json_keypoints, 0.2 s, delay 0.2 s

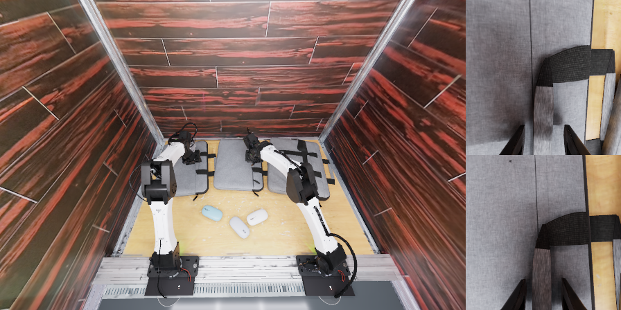R 533 -64 45, 46 -3 -88, -9 -100 -1, 37. L 514 280 47, 31 -17 -94, 9 -97 21, 37. Camera -46 59 801, 63 0 -78, -1 -100 -1
{"right": {"points": [476.8, -60.3, 150.8, 535.1, -35.8, 44.9, 530.1, -93.0, 44.5]}, "left": {"points": [477.6, 301.1, 159.7, 516.8, 252.4, 53.4, 511.9, 307.8, 41.4]}}

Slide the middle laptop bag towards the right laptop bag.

{"right": {"points": [475.6, -60.0, 149.0, 530.9, -35.8, 41.5, 526.5, -92.9, 41.6]}, "left": {"points": [474.9, 299.0, 152.5, 512.1, 250.5, 45.4, 507.0, 305.8, 33.6]}}
